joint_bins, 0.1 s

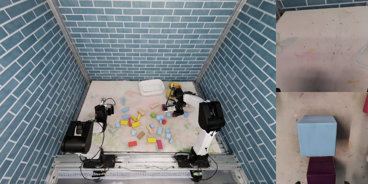R joints 7 110 74 -53 0 -82, 346 -259 40, 1 0 -100, 100 -1 1, 47. L joints -1 87 21 43 -9 3, 381 320 97, 91 13 -40, 9 -99 -11, 94. Camera -122 62 884, 64 -1 -77, 0 -100 1

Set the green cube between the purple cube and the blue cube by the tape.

131 125 138 115 128 127 127 128 128 128 128 128 128 255
